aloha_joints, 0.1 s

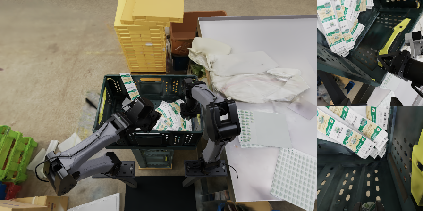R joints 13 99 65 -62 0 14, 264 -163 101, -11 -1 -99, -1 -100 1, 16. L joints -47 58 50 -40 3 -92, 198 11 234, 41 -50 -76, 53 -54 65, 45. Camera -158 1 1008, 48 0 -88, -1 -100 -1
[-0.828, 1.021, 0.878, -0.704, 0.049, -1.599, 0.49, 0.224, 1.731, 1.143, -1.083, -0.001, 0.240, 0.18]

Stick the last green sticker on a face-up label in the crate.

[-0.779, 0.997, 0.865, -0.787, 0.028, -1.570, 0.49, 0.243, 1.825, 1.043, -0.898, -0.015, 0.275, 0.15]
